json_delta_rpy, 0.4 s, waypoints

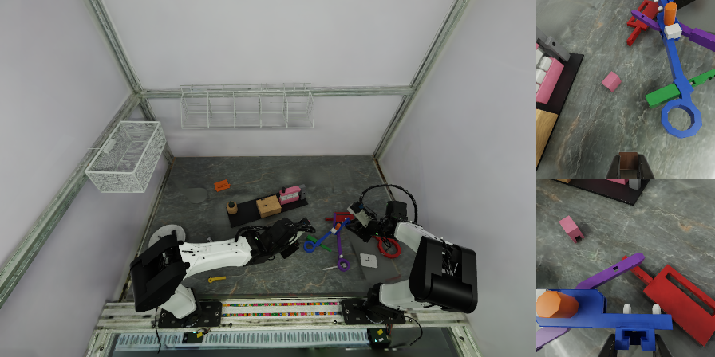R 299 -293 69, 49 52 -70, 71 -70 -3, 26. L 226 -46 126, 52 -53 -67, -82 -54 -20, 13. Camera -114 58 871, 64 -2 -77, -2 -100 1

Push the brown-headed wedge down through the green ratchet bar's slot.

{"right": {"position": {"x": 0.2, "y": -0.7, "z": 0.8}, "rotation": {"roll": -0.2, "pitch": -0.3, "yaw": 0.3}, "grip": 0.15}, "left": {"position": {"x": -2.1, "y": -66.2, "z": 35.3}, "rotation": {"roll": -23.0, "pitch": -4.0, "yaw": 13.8}, "grip": 0.01}}
